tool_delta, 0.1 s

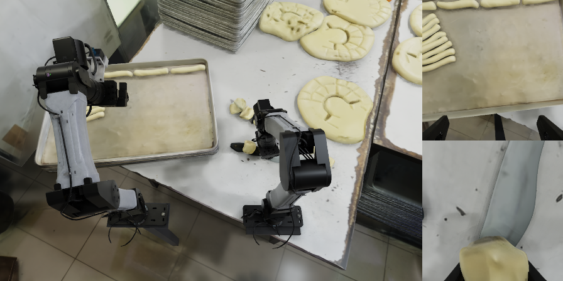R 201 897 408, 18 98 1, 13 -1 -99, 49. L -303 609 452, 1 88 47, 100 -1 -1, 94. Camera 925, -1 89 46, 100 1 0

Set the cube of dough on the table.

R506497477503500501498 L500500500500500500501
